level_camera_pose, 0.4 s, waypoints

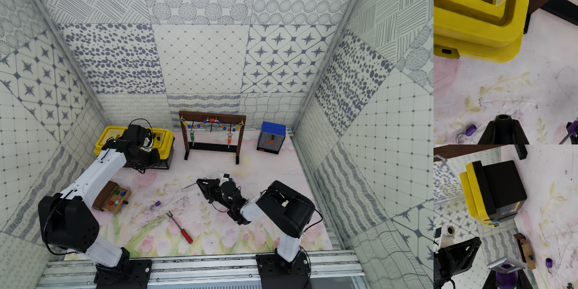R -61 758 406, -77 20 61, 2 96 -29, 16. L -250 691 463, 26 90 36, 94 -32 13, 16. Camera 876, 1 77 64, 100 -2 0
R485689352423520561502596471016 L438673366526590536594468513016

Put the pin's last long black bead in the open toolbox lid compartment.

R485689352423520561502596471002 L428665380516589542568459562002
